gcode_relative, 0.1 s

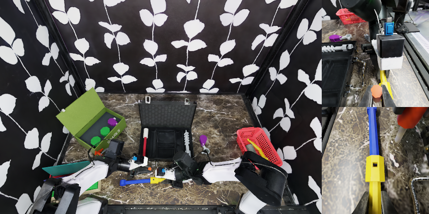R 149 29 20, -2 71 -70, 100 3 1, 16. L 168 99 103, -4 -93 -37, -100 6 -4, 13. Camera -114 51 893, 64 -1 -77, 0 -100 1

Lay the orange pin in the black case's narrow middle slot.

T1 G91 G1 X0.0 Y0.0 Z0.0 A0.0 B0.0 C0.0 S0.0
T2 G91 G1 X10.8 Y-6.8 Z3.6 A4.1 B-0.3 C0.2 S0.0
